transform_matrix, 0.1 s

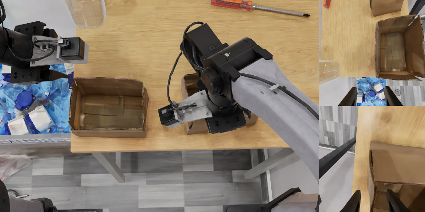R 211 -115 86, -3 -5 -100, 98 19 -4, 41. L 296 178 171, 11 -52 -84, -98 6 -16, 42. Camera 2 7 858, 29 -1 -96, -3 -100 0
right matrix: -0.194 0.981 -0.027 0.211 0.980 0.192 -0.050 -0.115 -0.044 -0.036 -0.998 0.086; gripper: 0.041
left matrix: -0.138 -0.984 0.109 0.296 -0.849 0.061 -0.524 0.178 0.509 -0.165 -0.845 0.171; gripper: 0.042

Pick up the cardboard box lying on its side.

right matrix: -0.150 0.988 0.016 0.224 0.987 0.151 -0.047 -0.146 -0.049 0.008 -0.999 0.151; gripper: 0.044
left matrix: -0.140 -0.984 0.109 0.296 -0.849 0.063 -0.524 0.178 0.509 -0.166 -0.845 0.171; gripper: 0.043
